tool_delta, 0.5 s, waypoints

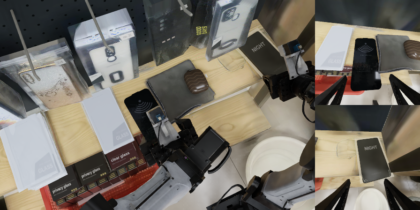R 338 752 399, -24 68 69, 92 -6 38, 76. L 10 757 232, -32 65 68, 87 -7 48, 93. Camera 801, 0 93 37, 100 0 0

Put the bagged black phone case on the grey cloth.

R502500498499501498501 L501499498500499500501
